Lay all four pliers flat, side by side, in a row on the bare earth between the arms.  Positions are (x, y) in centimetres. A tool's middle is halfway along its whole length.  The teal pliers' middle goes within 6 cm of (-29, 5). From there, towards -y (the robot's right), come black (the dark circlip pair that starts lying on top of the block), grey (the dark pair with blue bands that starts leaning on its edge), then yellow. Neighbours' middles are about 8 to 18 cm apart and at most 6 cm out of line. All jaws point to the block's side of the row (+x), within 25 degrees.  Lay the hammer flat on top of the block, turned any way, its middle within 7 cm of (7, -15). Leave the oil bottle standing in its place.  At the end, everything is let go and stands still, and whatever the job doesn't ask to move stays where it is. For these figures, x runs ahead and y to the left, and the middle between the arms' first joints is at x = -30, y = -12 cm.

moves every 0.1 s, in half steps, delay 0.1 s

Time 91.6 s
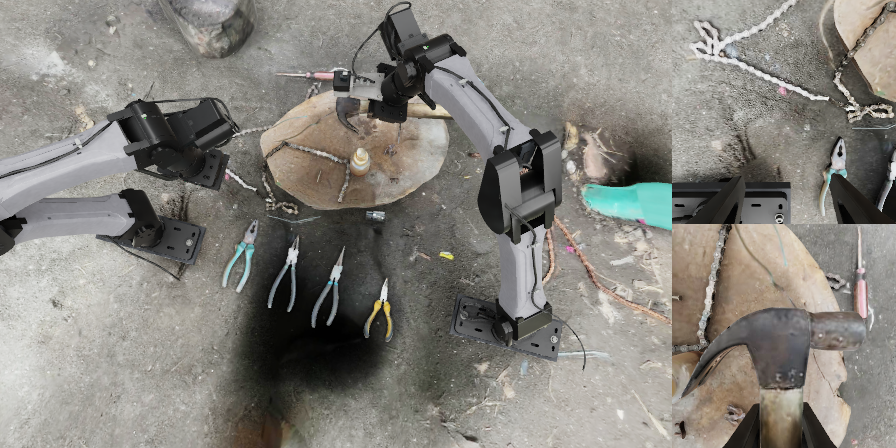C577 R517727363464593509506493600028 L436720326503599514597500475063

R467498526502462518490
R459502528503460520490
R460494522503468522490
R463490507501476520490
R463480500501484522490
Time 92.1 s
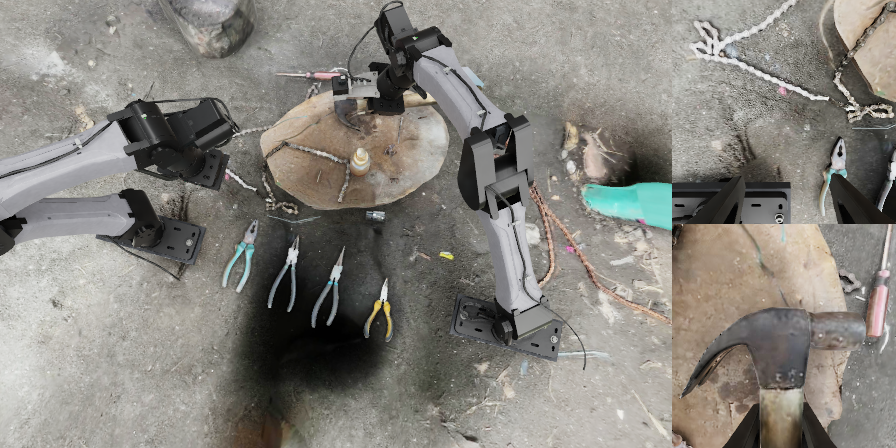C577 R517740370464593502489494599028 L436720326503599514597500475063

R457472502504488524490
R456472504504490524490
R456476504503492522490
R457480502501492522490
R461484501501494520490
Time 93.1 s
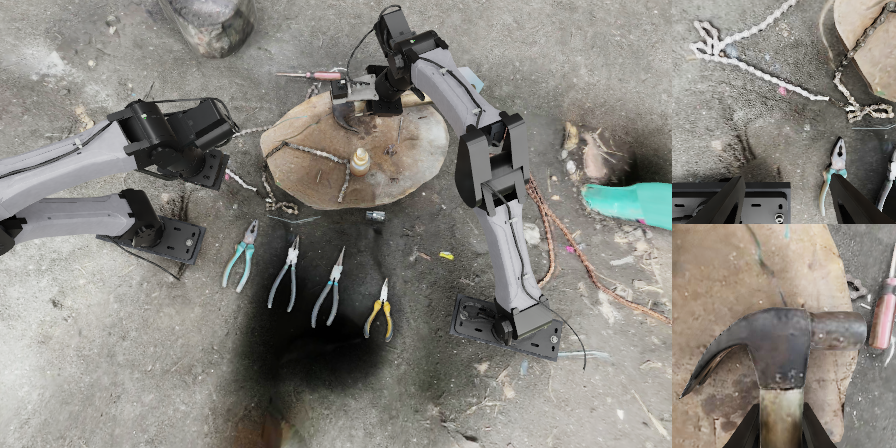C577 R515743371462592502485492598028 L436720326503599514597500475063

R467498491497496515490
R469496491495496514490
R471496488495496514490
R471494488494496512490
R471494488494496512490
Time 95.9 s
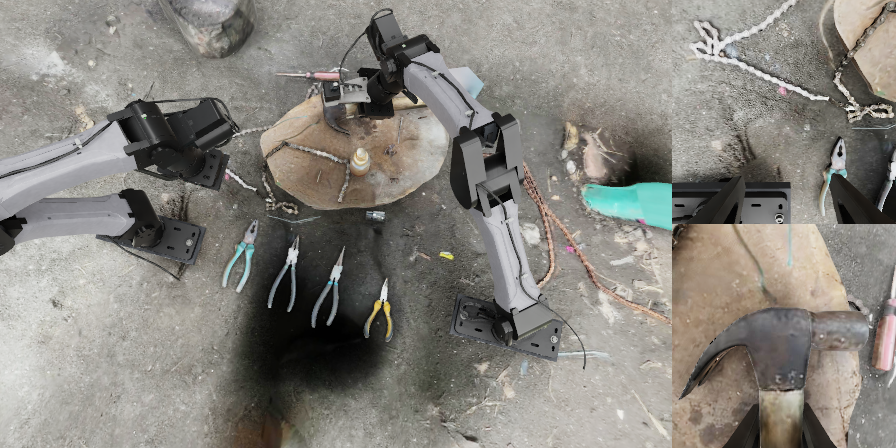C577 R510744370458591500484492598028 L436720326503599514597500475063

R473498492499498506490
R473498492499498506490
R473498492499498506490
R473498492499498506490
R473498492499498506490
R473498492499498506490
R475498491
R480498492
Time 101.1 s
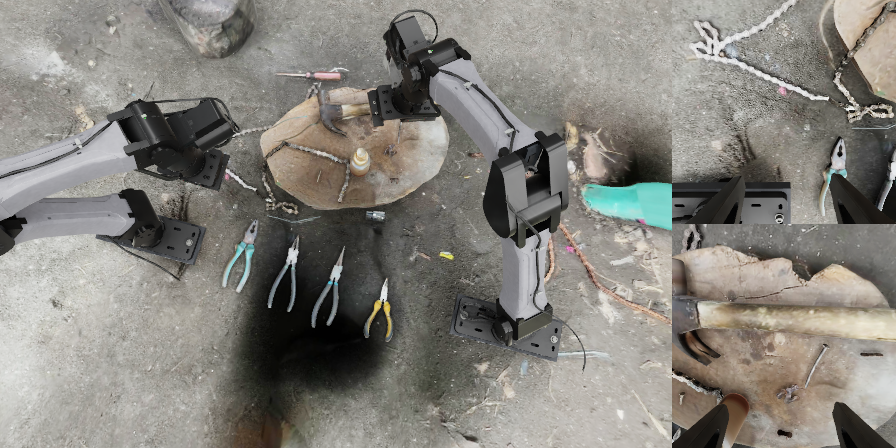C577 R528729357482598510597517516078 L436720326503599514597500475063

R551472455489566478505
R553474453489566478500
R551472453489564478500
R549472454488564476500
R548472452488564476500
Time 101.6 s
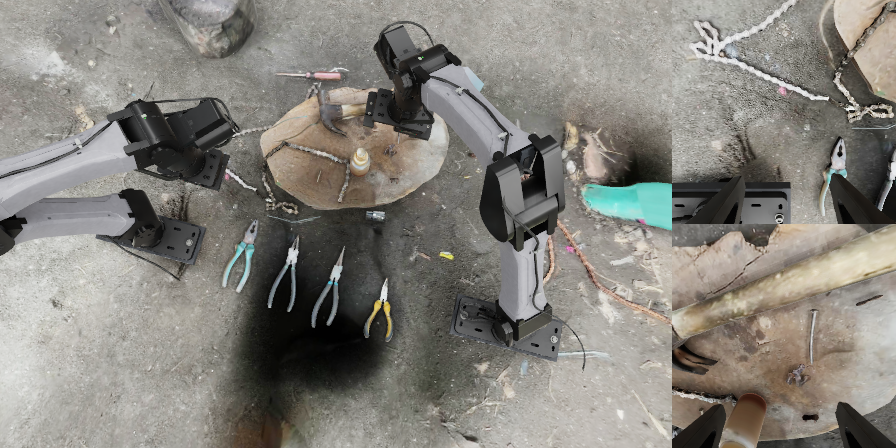C577 R527730351488599505597513480083 L436720326503599514597500475063

R546474452488564476500
R547478454488564476500
R548488458488560474500
R551498461488556474500
R552498467490542476500
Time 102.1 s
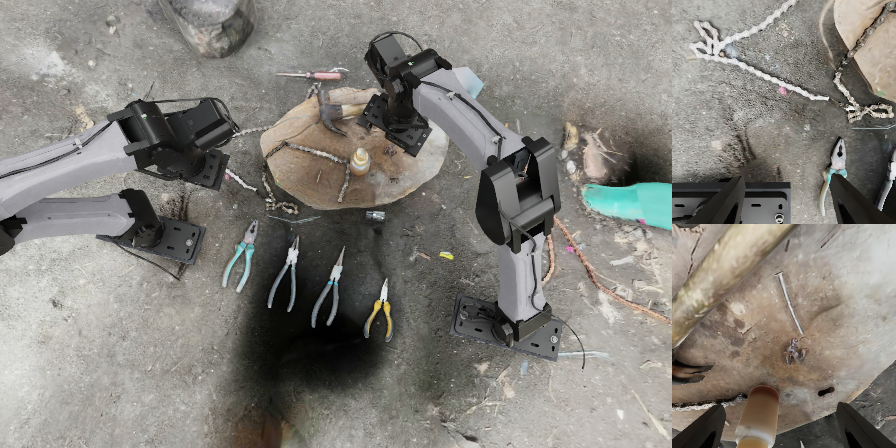C577 R526730345491600500585508447083 L436720326503599514597500475063

R553504473492528475500
R552508477493516477500
R551510480495510477500
R549514482495506479500
R548512487497504478500
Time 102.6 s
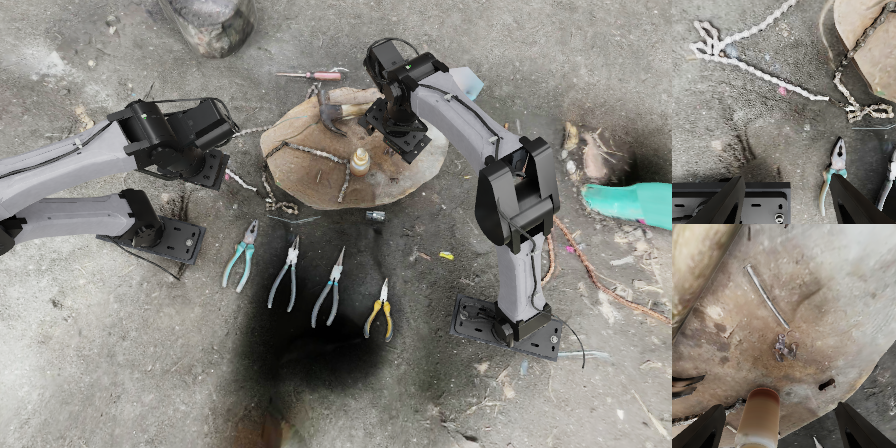C577 R526732343493600498577504436083 L436720326503599514597500475063

R545512491499504480500
R544514494499502480500
R546512493499502480500
R544508494499502480500
R545506491499502480500
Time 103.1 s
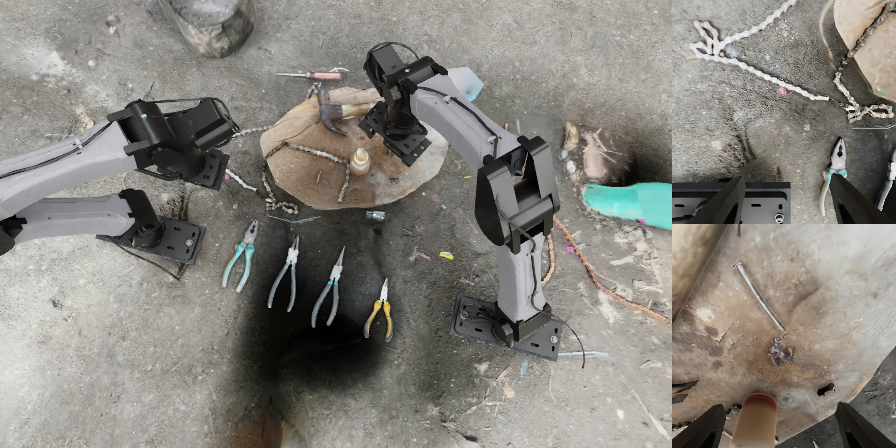C577 R526734343493600498577504436083 L436720326503599514597500475063

R545504491497502480500
R545504491497502480500
R545502491497502480500
R545502491497502480500
R545502491497502480500
R545502491497502480500
R545502491497502480500
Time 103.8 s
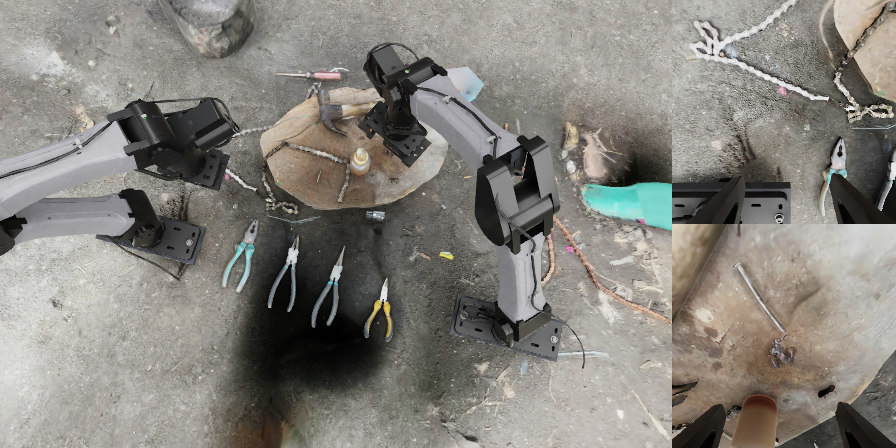C577 R526735343493600498577504436083 L436720326503599514597500475063

R543502492497502480500
R539500491498502482500
R529498491497502486500
R525498492498502490500
R521498495498502492500
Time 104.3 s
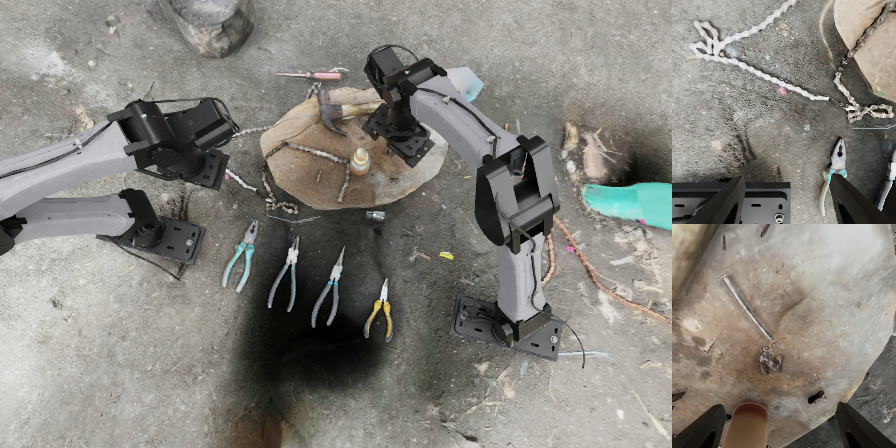C577 R529735342499600498577500436083 L436720326503599514597500475063

R519498495498502492500
R518496496498502492500
R518496496499502494500
R518496496499502494500
R518496496499502494500
R518496496499502494500
R518496496499502494500
R516494496499502494500
R514494497
R514494497
R512494497
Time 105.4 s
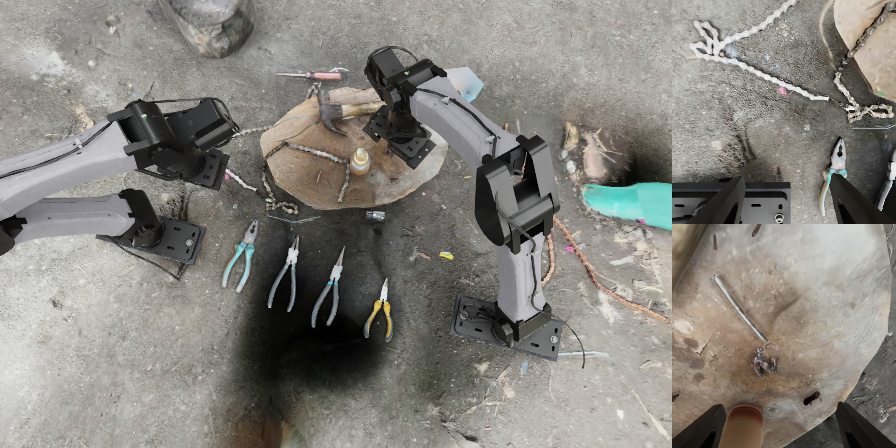C577 R530736341500600497577498436083 L436720326503599514597500475063

R512494497
R512494499
R512494499
R512494497
R512494499
R512494499
R512494499
R512494499
R514510497
R514526497
R512526497
R506526507
R499524515506502501500
R500522516506502501500
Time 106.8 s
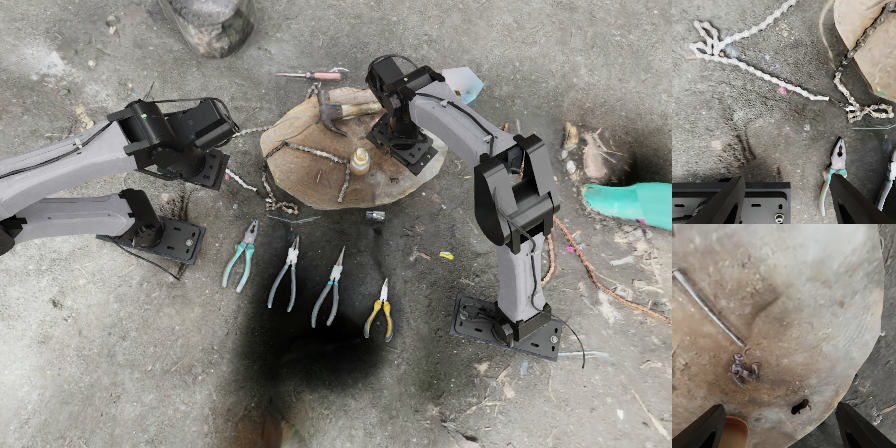C577 R532739339502600494577494436083 L436720326503599514597500475063

R502524516506502501500
R501526514
R503528512
R501528512
R501530512
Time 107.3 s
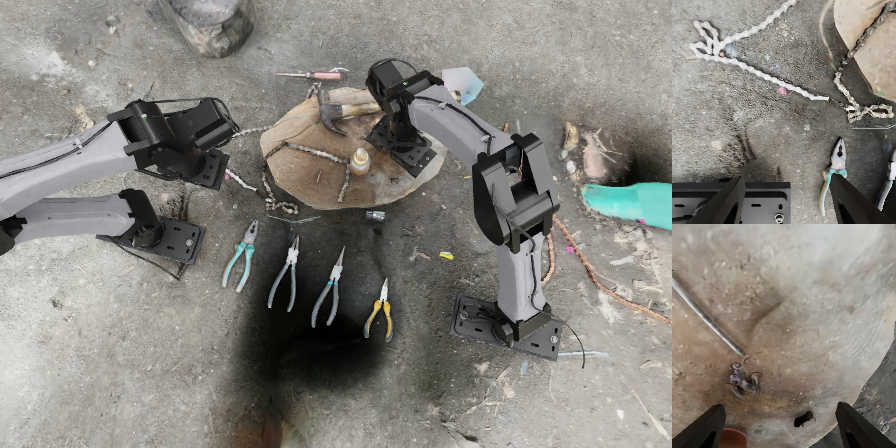C577 R532742339502600495577495436083 L436720326503599514597500475063

R503530512
R503524512
R501518512
R501512512
R503512512
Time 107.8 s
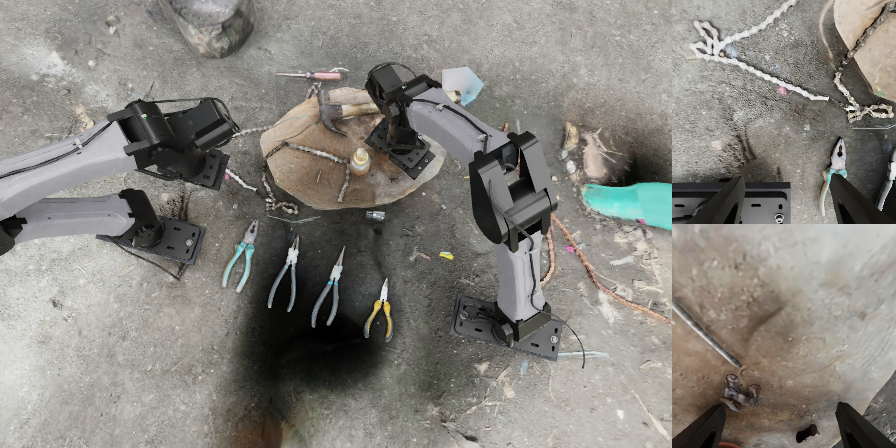C577 R532745339502600495577496436083 L436720326503599514597500475063

R503512512
R502512510
R502512510
R502512510
R504512509
R504512509
R504512509
R502510510
R504510509
R504510507
R504510507
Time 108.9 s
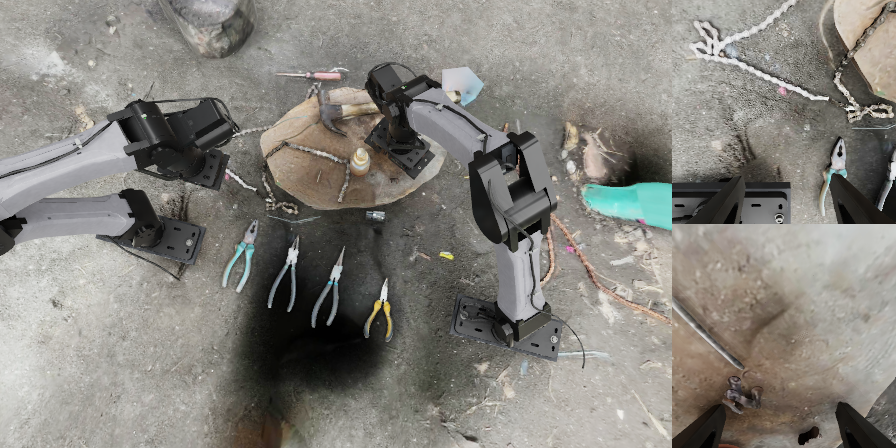C577 R532745340502600496577496436083 L436720326503599514597500475063

R504510507
R504510507
R504510507
R504510507
R502508508
R504508507
R504508507
R504508507
R504508507502500500489
R504508509502500500489
R505506505500500498482
R508504498498500499487
R509502496495500497482
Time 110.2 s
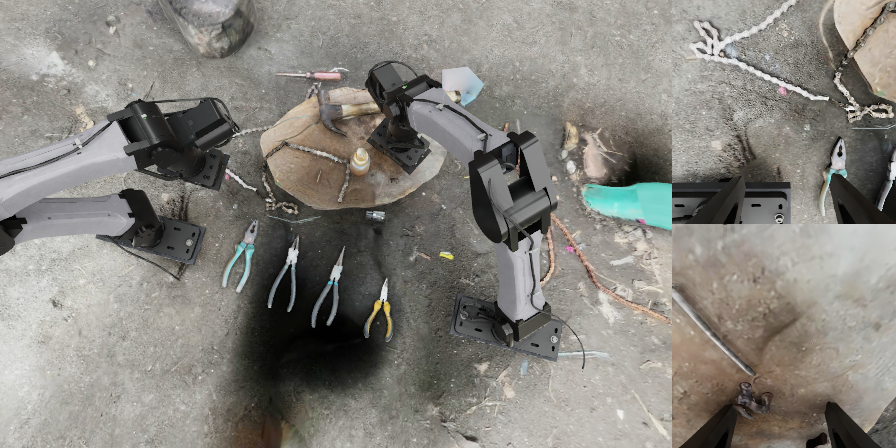C577 R531745342500600499577499436064 L436720326503599514597500475063

R511502493495500497488
R510502491493500496494
R509502488493500496500
R509502488493500496500
R509502488493500496500
R509502488493500496500
R509502488493500496500
R510502489493500496500
R510502489493500496500
R510502489493500496500
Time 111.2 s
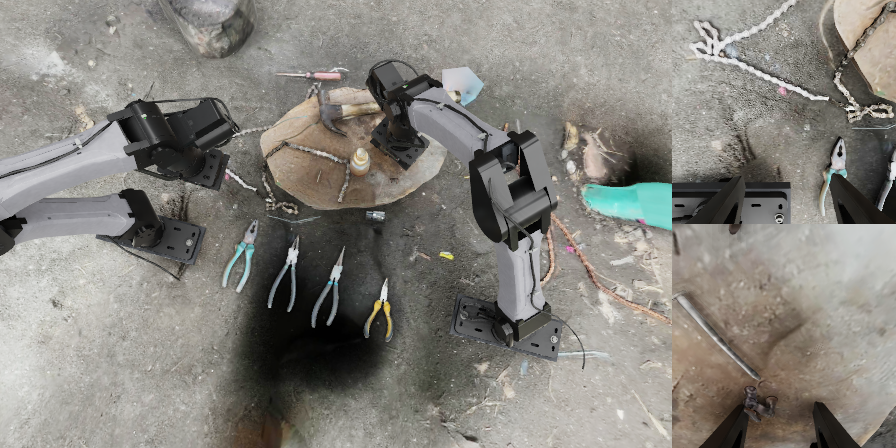C577 R531745342500600500576500435049 L436720326503599514597500475063

R510502489495500495500
R509502488495500497500
R510502489495500497500
R510502489495498497500
R512498489495500497500
R514494489495500497500
R516494490495500497492
R518494490495498497492
R518494488495498497489
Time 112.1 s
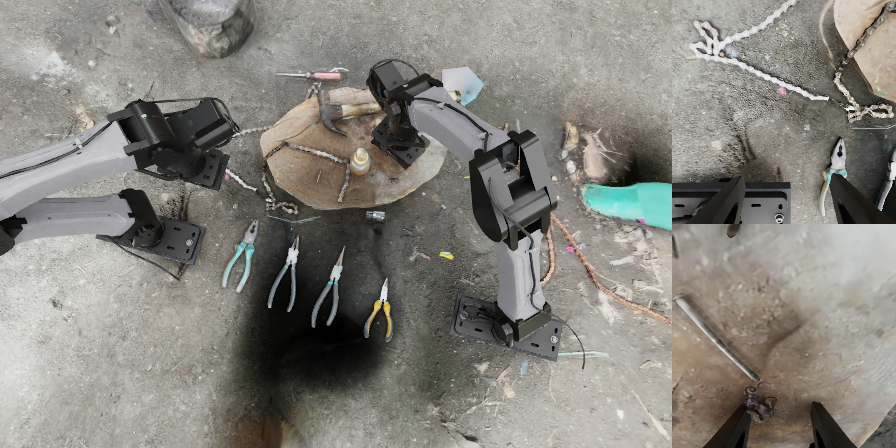C577 R532745343500600499576499435044 L436720326503599514597500475063

R513494487495496497493
R511494485495496497500
R509494486495496497500
R509494486495496497500
R509494486495496497500
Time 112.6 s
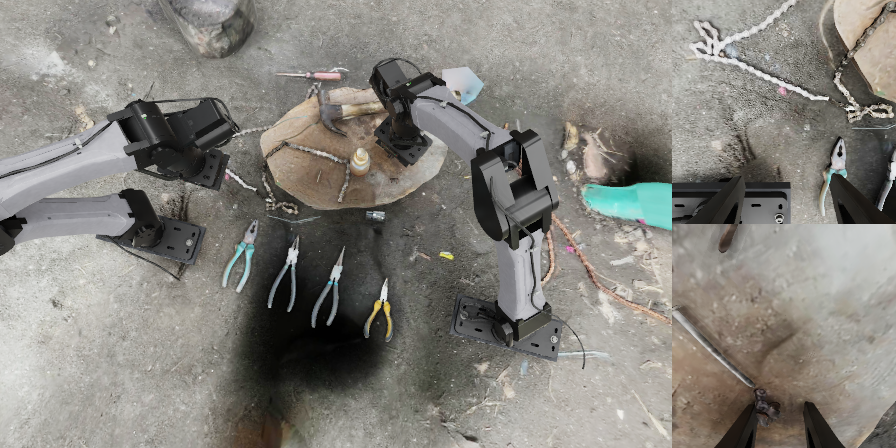C577 R533745343501600499575499434035 L436720326503599514597500475063

R509494486495496497500
R509494486495496497500
R509494486495496497500
R509494486495498497500
R509494486
R506494488
R504496491
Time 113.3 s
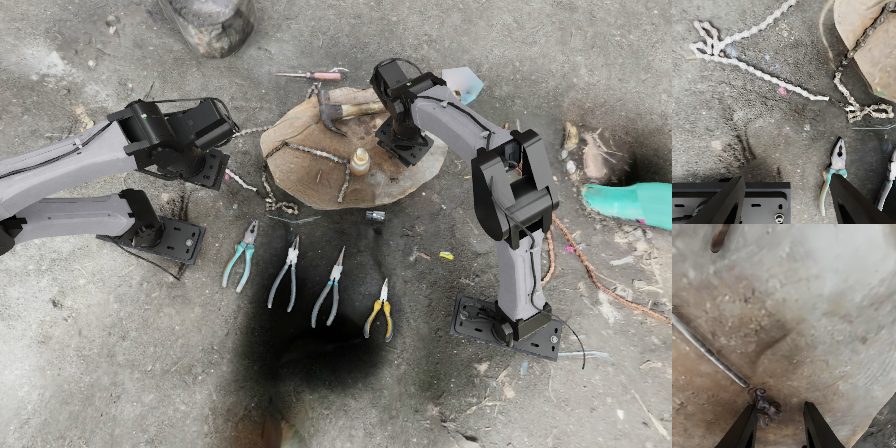C577 R534745342502600498576497435035 L436720326503599514597500475063

R501496494
R501496494
R499496494
R499496494
R501496494
R501496494
R499496494
R499496494
R501496494
R499496494
R499492494498498500508
R499490494498498500508
R497482497500498502515
R494474499501500504510
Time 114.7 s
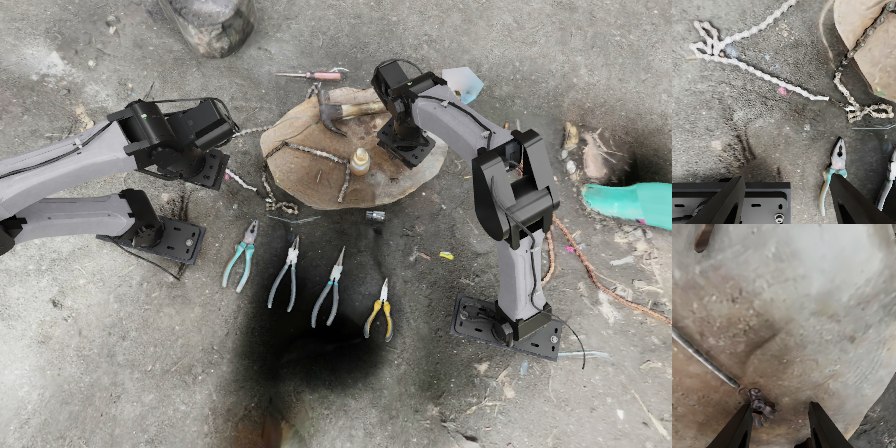C577 R535745341503600496576495435045 L436720326503599514597500475063

R487448499503500503514
R481424498503498505509
R479382499506498507508
R475346506513500511500
R504340493517500512500
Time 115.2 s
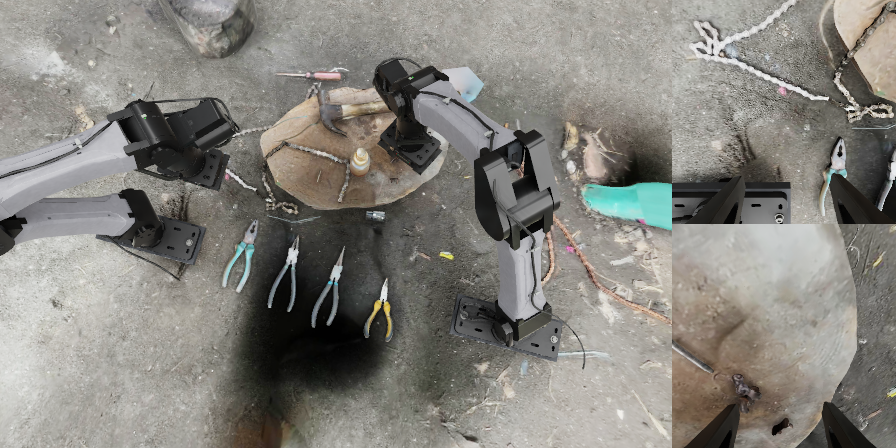C577 R537740338508599489576487436063 L436720326503599514597500475063

R534346471517500512500
R553388453515496511500
R559434447512490509500
R556468450514486507500
R543482455518478508500
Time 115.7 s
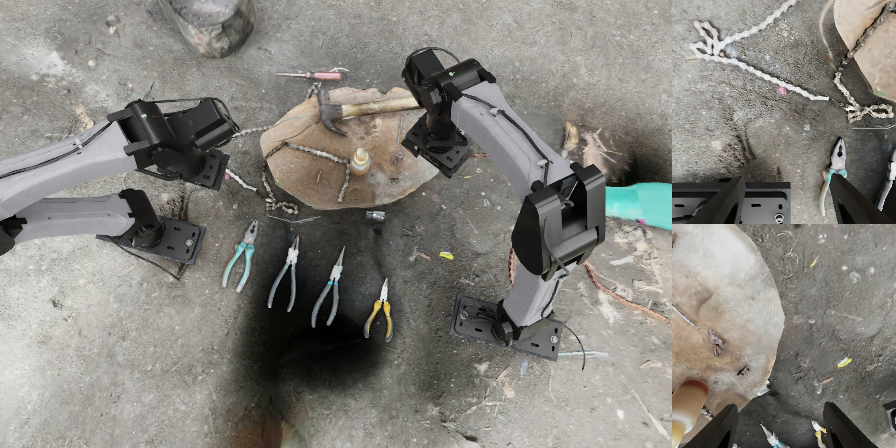C577 R550721325507599489577487437064 L436720326503599514597500475063

R531484464527472512500
R522484472532468515500
R513488474536466514500
R507492476536466514500
R502496473536466514500
